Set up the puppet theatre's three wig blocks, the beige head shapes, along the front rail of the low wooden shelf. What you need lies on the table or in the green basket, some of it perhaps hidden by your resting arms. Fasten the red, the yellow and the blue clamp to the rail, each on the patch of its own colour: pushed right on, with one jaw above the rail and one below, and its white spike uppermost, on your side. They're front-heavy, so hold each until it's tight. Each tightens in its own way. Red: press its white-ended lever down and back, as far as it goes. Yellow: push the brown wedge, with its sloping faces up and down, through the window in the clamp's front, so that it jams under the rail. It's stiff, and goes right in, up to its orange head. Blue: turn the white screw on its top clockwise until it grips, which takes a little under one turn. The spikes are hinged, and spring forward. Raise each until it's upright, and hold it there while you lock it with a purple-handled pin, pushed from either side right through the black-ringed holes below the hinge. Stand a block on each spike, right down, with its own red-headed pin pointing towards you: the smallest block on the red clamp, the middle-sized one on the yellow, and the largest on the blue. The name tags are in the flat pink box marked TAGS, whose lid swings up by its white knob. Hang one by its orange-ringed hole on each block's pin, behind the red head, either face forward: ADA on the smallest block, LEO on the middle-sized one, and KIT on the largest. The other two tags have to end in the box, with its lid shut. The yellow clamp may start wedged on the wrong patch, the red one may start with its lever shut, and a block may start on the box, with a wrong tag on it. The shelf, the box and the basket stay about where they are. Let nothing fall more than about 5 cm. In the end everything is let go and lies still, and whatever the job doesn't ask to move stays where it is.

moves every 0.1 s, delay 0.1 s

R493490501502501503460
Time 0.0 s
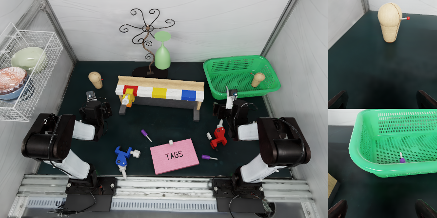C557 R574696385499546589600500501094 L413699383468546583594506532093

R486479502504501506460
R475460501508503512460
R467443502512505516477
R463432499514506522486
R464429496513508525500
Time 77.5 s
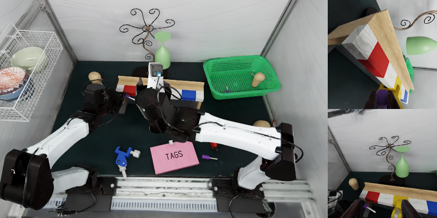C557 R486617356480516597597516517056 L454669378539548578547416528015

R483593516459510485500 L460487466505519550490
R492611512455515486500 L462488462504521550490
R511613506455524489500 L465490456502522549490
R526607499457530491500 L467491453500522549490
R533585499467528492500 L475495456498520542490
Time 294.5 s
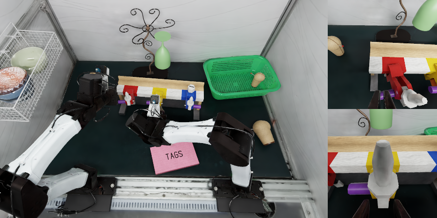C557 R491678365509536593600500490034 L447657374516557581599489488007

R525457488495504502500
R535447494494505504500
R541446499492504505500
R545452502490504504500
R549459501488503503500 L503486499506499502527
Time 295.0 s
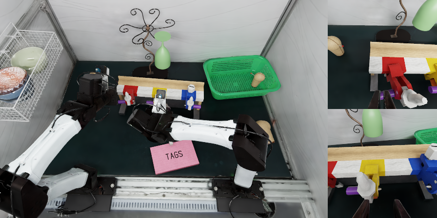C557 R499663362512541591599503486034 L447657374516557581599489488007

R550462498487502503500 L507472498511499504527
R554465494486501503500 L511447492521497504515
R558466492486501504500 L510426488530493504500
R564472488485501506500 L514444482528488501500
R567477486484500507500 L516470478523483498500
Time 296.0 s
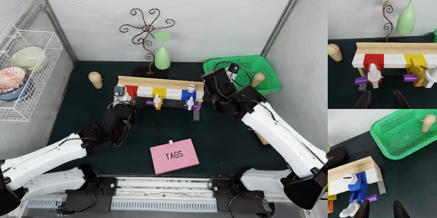C557 R553649363513569572591519464034 L463660357507538592600500493033

R512537513499487517500 L488537505505485499500
R494510511505486514500 L489513511506488497500
R486495508507488510500 L492499510506491496500
R484488505507490507500 L494492507506493496500
R488490501506493504500 L493494506504494498500
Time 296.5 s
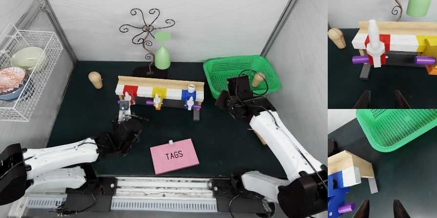C557 R562664366500575567590529467034 L463674356498538593600502501033

R491492499504495503500 L493496505503495499500
R493494498503496503500 L492498504502495500500
R495496498502497502500 L494499503501496500500
R496499498 L496501501
R498501499 L498502501
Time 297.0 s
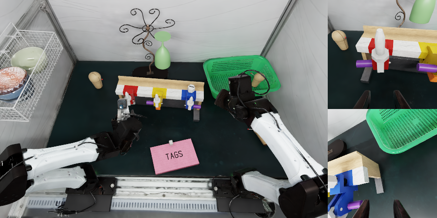C557 R560662367495572570590534472034 L461672357495535594600499505033

hold
hold
hold
hold
L500503508
L499505516501499500500
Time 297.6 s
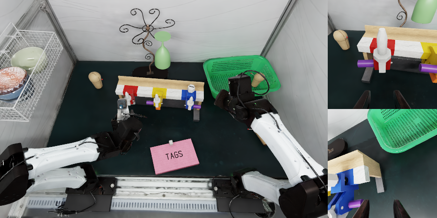C557 R559662367494572570590534473034 L461672358494535594600499507033

L500505515
L504505515
L506503514500505500500
L506504515500505500500
L507504513500505500500
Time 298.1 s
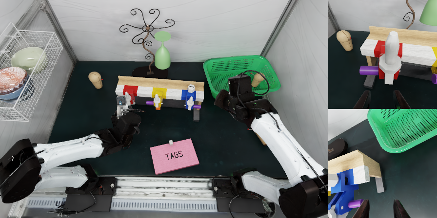C557 R559662367494572570590534473034 L458675364489534593599500512033

L508503510500505500500
L508502509500505500500
L507502509500505500500
L507502509500505500500
L507502509500505500500
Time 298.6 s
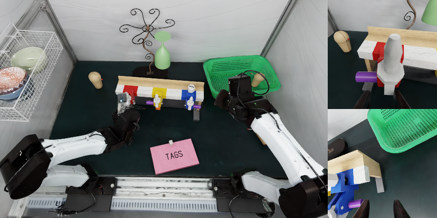C557 R559662367494572570590534473034 L458676368489534593599500512033

L507501507500505500500
L507500505500505499500
L508499503500504499500
L508500501500504500500
L507500501499504500500
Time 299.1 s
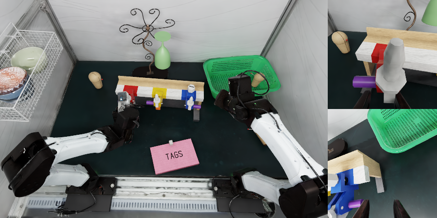C557 R559662367494571570590534473034 L458677370490534594599500511033

L507499501500504500466
L506499501500504500466
L503499500500502500485
L502499500500501500488
L502499500500501500488
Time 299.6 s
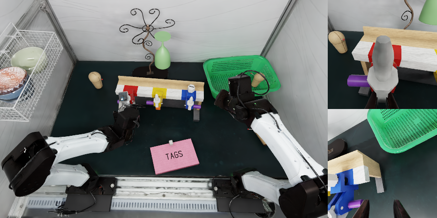C557 R559662367494572570590534473034 L459677370492534594600499509012

L502499500500501500488
L502499500
L502499500
L502499500
L502499500
L502499500
L502499500
L502499500
L502499500
L499500502499504500490
L496501503498506500490
L494501504498507500490
L493502504498507500490
L491503504498507500490
L489503505498507499490
L488504505498507499490
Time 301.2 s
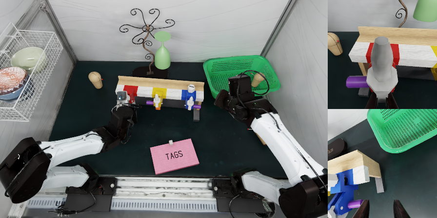C557 R559662367494572570590534473034 L458677370501536593600500499012

L490504504499504499490
L493504504
L494504503
L494504503
L493504503
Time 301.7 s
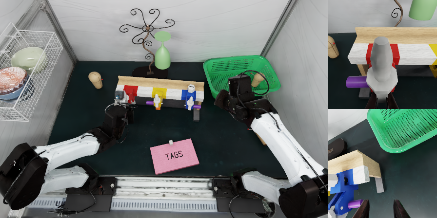C557 R559662367494572570590534473034 L457677370507536593600500492012

L493504503499497499490
L493504503499497499490
L493504503498497499490
L494504503498498499490
L494504503
L497502501499499499490
L501500499500500500490
L501500499500500500523
L500501499500500500523
L501501500500500500519
L500501499
L501501499
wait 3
L499497491
L498493482
L497478475499498499500
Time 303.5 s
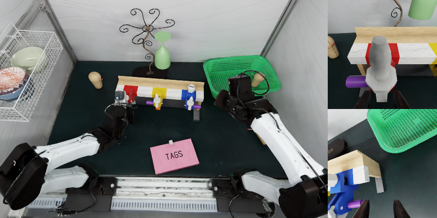C557 R560662367494572570590534473034 L458677370508536593600501491033

L494467473498496499500
L489458487496493501540
L485452501494490502540
L481460515492488503537
L477471521490487504516
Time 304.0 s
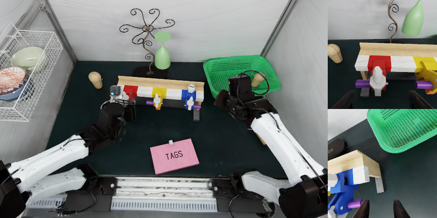C557 R560662367494572570590534473034 L458659365507534594600497493075

L475487525489487504509
L476492526489488503500
L478495527490489502500
L480494527492490500500
L482497525493491499500
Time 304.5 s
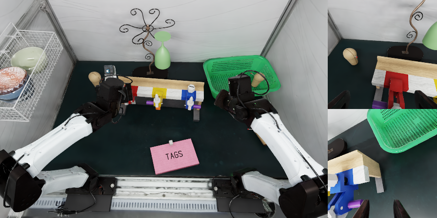C557 R560662367494572570590534473034 L450652378490542590599501511087

L482500523494492498500
L482502523494492498500
L482502523495493498500
L482503523495493498500
L482503522496493497500
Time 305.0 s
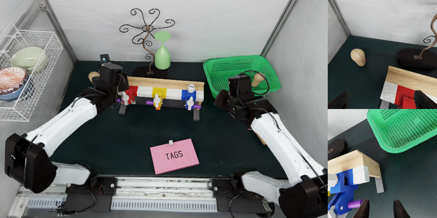C557 R560662367494572570590534473034 L443653389479548585597502523087

L480504523496493497500
L478506524496493497500
L477508524496492497500
L476510524496492497500
L475512524496492497500
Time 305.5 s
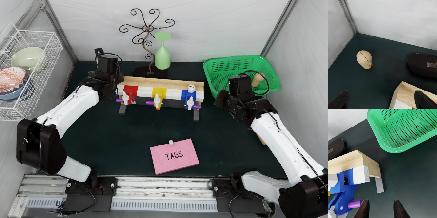C557 R560662367494572570590534473034 L434656399471553580595502533087

L473514525496492496500
L472516525496492496500
L471519525497492496500
L480513517498494497500
L481515517499495497500
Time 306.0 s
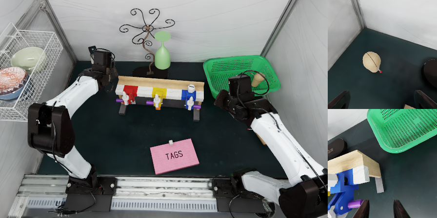C557 R560662367494572570590534473034 L423665408464558573590503543087

L481516518500495496500
L483511517502495497500
L482519516501495497500
L484522515502496497500
L486521514502496497500
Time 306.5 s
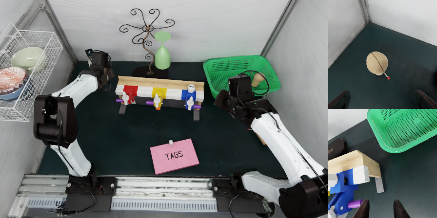C557 R560662367494572570590534473034 L416673413461561569588503548087

L486525511501496497500
L489525508500497498500
L490525506500498498500
L491523505
L493516503
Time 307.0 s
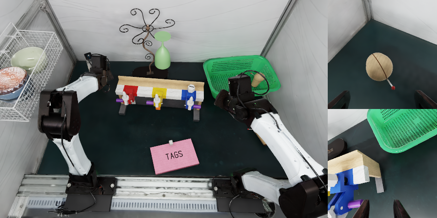C557 R560662367494572570590534473034 L412682417459561568586501551087

L494512505
L494511505500499499500
L494513505
L493514505
L493512505
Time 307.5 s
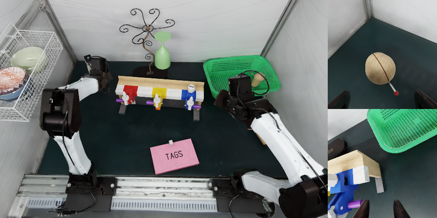C557 R560662367494572570590534473034 L410686418459561568586500552087

L493511505
L494509505
L496507504
L497504503
L497503502
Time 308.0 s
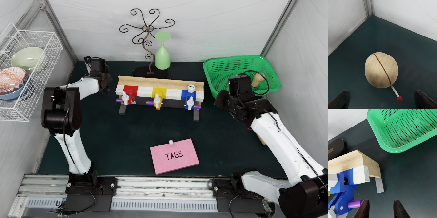C557 R560662367494572570590534473034 L409689419459561568585500552087

L497503502
L497502501
L499501501
L500499502
L501498502
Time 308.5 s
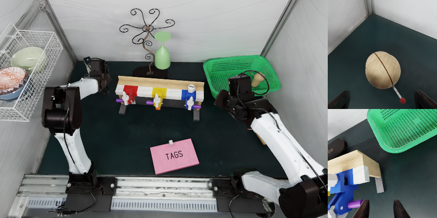C557 R560662367494572570590534473034 L408690419459562567585500552087

L500498501
hold
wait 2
L496504506500499500500
L491508512
L492508512
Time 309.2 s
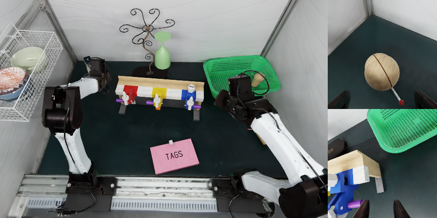C557 R560662367494572570590534473034 L408690421459562567585500552087

L491511511
L493509510
L494507512
L494506511
L496504509
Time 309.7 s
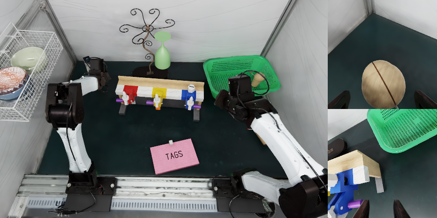C557 R560662367494572570590534473034 L405694425458563566585500553087

L496504508
L496504508
L495505508
L495505508
L496504507
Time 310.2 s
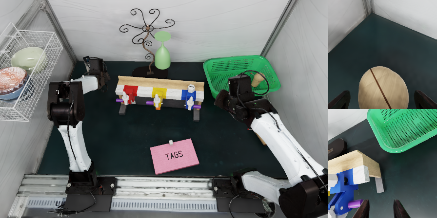C557 R560662367494572570590534473034 L403696427459563566585500553087

L498501505
L499500503
L500499502
L500499502
L500500502501499500494
L500500502501499500494
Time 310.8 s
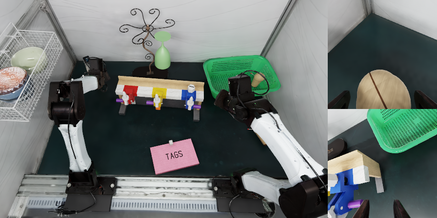C557 R560662367494572570590534473034 L403697429459562566585500553086

L500500501501499500488
L500500500501499500488
L500500500500499500488
L500501499500499500488
L500501499500499500488
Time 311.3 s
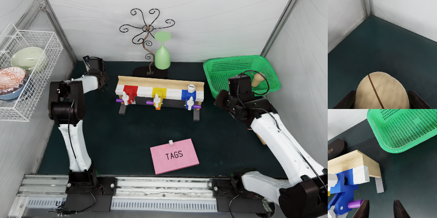C557 R560662367494572570590534473034 L403697429459562567585500553067

L500501499500499500488
L500501499500499500488
L500501499500499500494
L500501499500500500494
L499501499499500500494
